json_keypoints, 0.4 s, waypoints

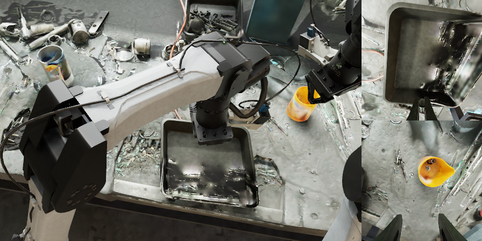R 409 -263 154, 6 -1 -100, 57 -82 4, 49. L 283 -30 118, -2 -3 -100, -95 -30 3, 9. Camera -3 -3 707, 47 5 -88, 16 -99 3
{"right": {"points": [402.2, -262.0, 273.7, 389.1, -234.7, 152.5, 428.8, -291.6, 155.2]}, "left": {"points": [285.9, -26.6, 238.2, 269.4, -33.9, 118.7, 296.9, -25.3, 117.8]}}

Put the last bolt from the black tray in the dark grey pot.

{"right": {"points": [402.2, -262.0, 273.7, 388.9, -234.3, 152.5, 429.0, -291.9, 155.3]}, "left": {"points": [290.9, 130.2, 253.6, 288.9, 129.7, 133.2, 308.1, 134.9, 134.6]}}
